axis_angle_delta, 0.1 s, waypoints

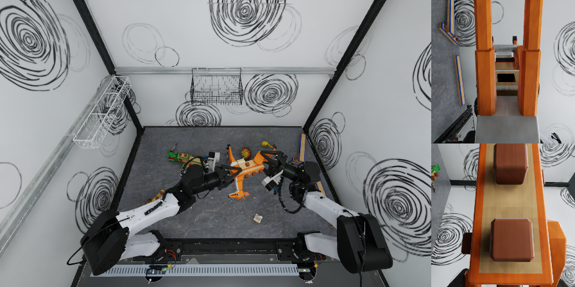R 300 -131 275, 46 88 13, -10 -9 99, 62. L 229 -27 278, 36 -93 -3, -11 -7 99, 32. Camera -126 65 886, 64 -1 -77, 0 -100 1

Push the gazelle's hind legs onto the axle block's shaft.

right position: 0.2 0.1 -0.4; rotation: -0.87 -0.44 0.22 0.7; gripper: 4.9
left position: 0.2 0.0 -0.7; rotation: 0.57 0.79 0.24 1.9; gripper: 1.8
